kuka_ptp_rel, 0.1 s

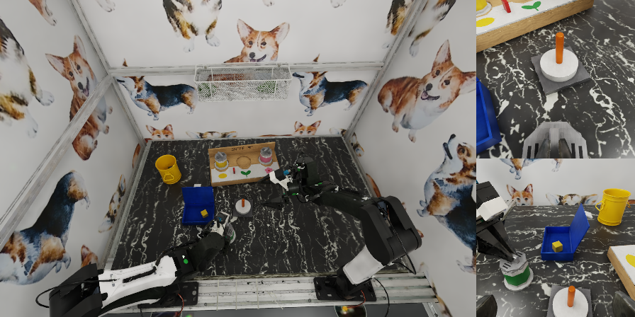R joints 22 94 51 7 -69 -35, 298 -36 173, -3 98 -21, 100 3 1, 90. L joints -63 53 12 6 -28 -19, 199 107 80, 76 -40 -51, -47 -88 0, 8. Camera -119 58 878, 64 -1 -77, -3 -100 -1

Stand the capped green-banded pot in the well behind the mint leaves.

R: GRIP(90.5)
L: PTP_REL {A1 0.19, A2 -0.47, A3 0.20, A4 -0.99, A5 0.73, A6 0.15}
L: GRIP(0.0)
